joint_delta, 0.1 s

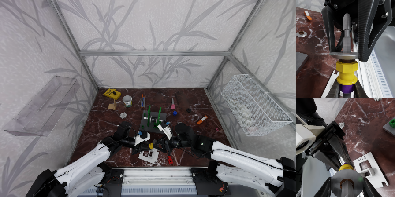R joints 55 63 37 -9 -25 33, 135 8 179, 9 85 -52, 61 -46 -65, 50. L joints -33 60 24 -8 55 23, 128 53 146, -11 -91 -40, -97 2 23, 22. Camera -51 61 800, 64 -1 -77, -1 -100 0

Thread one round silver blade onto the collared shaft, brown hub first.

R492507507485494495521 L501497510507514508489
